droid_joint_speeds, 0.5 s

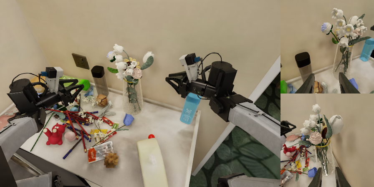R joints 14 71 51 9 -38 -3, 349 -112 295, 59 79 -16, 79 -61 -6, 24. L joints 16 69 35 28 61 3, 345 256 261, 71 -71 -4, -71 -71 3, 44. Camera -119 1 704, 68 0 -73, 1 -100 0

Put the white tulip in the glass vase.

[-0.01, -0.01, 0.00, -0.01, -0.02, -0.01, 0.73, 0.00, 0.00, 0.00, 0.00, 0.00, 0.00, 0.52]
